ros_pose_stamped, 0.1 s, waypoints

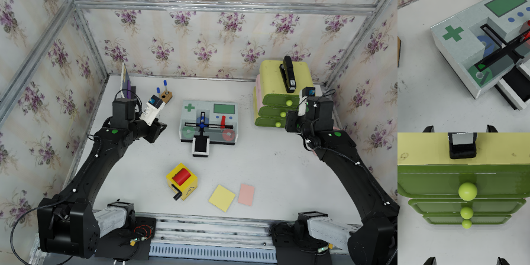R 360 -271 222, 80 -2 -60, -2 -100 0, 45. L 323 208 191, 64 -46 -61, -58 -81 0, 40. Camera -157 49 885, 54 2 -84, 5 -100 1
right_pose: {position: {x: 0.3603, y: -0.2712, z: 0.2222}, orientation: {x: 0.894, y: -0.010, z: 0.447, w: 0.007}}
right_gripper: {position: 0.0455}
left_pose: {position: {x: 0.3229, y: 0.2080, z: 0.1913}, orientation: {x: 0.855, y: -0.276, z: 0.419, w: 0.134}}
left_gripper: {position: 0.0400}

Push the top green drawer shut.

finished: true
